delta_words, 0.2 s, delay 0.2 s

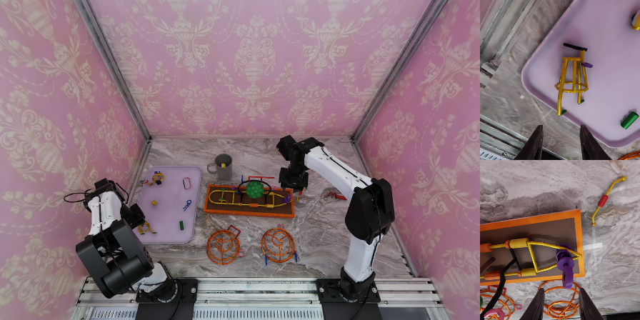R 191 740 447, -2 100 1, 97 2 -22, 35. L -388 784 310, -1 100 4, 75 -2 66, 37. Camera 882, 0 78 63, 100 0 0

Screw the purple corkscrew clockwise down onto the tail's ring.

R right 6 down 20 near 13 tipaway 7 cw 7 tipleft 4 close 1 L open 1
